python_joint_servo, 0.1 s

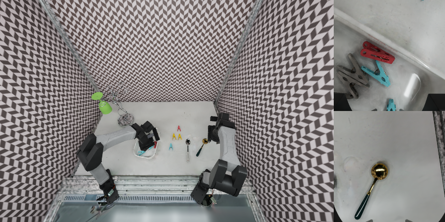R joints -68 77 66 -62 -1 -9, 229 -386 136, 29 -8 -95, -18 -98 3, 48. L joints 12 101 70 -51 9 27, 226 95 48, 0 -21 -98, -94 -34 8, 33. Camera -113 -88 881, 64 2 -77, 0 -100 -2
right.servo_j([-1.189, 1.344, 1.148, -1.075, -0.023, -0.155])
right.gripper.move(0.048)
left.servo_j([0.218, 1.767, 1.222, -0.884, 0.157, 0.477])
left.gripper.move(0.033)

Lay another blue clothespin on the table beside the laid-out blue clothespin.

left.servo_j([0.218, 1.764, 1.181, -0.880, 0.154, 0.469])
